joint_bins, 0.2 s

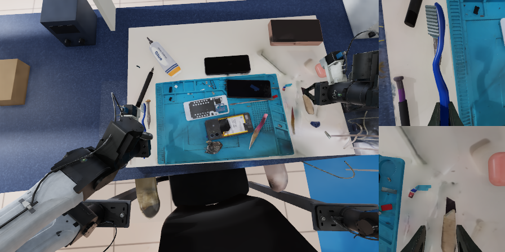R joints 12 103 64 -24 0 0, 410 -316 56, 44 10 -89, 20 -98 -1, 39. L joints -35 75 36 -25 -7 -35, 243 253 53, 43 -15 -89, -2 -99 15, 11. Camera 160 100 608, 22 1 -98, 1 -100 -1

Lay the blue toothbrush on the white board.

128 128 128 128 129 128 110 130 126 124 129 128 130 0
